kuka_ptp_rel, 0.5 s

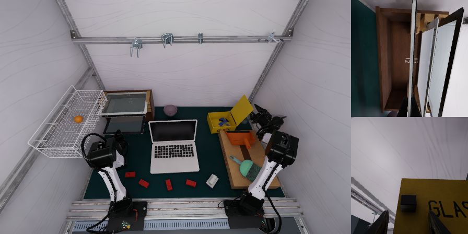R joints -31 125 72 61 -48 115, 540 -477 211, 95 30 11, 1 32 -95, 49. L joints 17 117 29 87 3 -95, 436 433 106, 97 24 -1, 0 4 100, 5. Camera -134 52 890, 66 0 -75, -1 -100 0

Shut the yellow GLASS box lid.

R: GRIP(50.0)
L: PTP_REL {A1 -0.95, A2 1.12, A3 3.22, A4 -1.76, A5 -0.72, A6 0.06}
L: GRIP(0.0)
